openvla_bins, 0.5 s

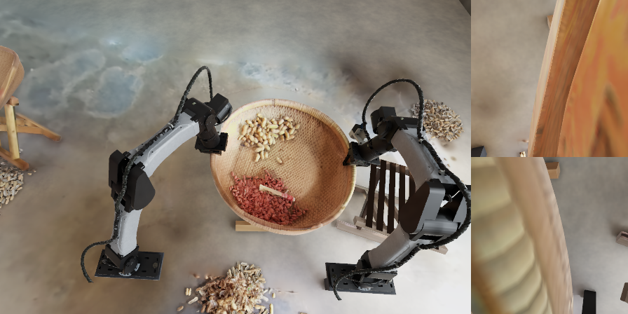R 394 22 882, -28 40 87, 96 20 22, 13. L -64 -15 883, 16 43 89, 98 7 -21, 16. Camera 1202, 1 -51 -86

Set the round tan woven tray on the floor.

82 125 111 127 132 136 0 82 115 118 127 131 136 0
